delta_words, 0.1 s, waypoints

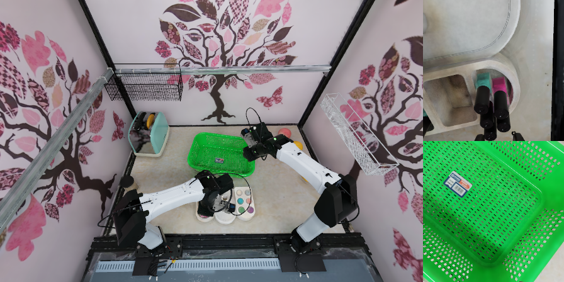R 172 694 500, -24 86 44, 88 0 48, 36. L -27 773 260, -4 100 3, -18 2 -98, 21. Camera 887, -1 76 64, 100 1 0

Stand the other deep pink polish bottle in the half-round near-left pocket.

R right 0 tipaway 0 open 1 L left 8 up 61 away 15 tipaway 5 ccw 38 tipright 10 open 7
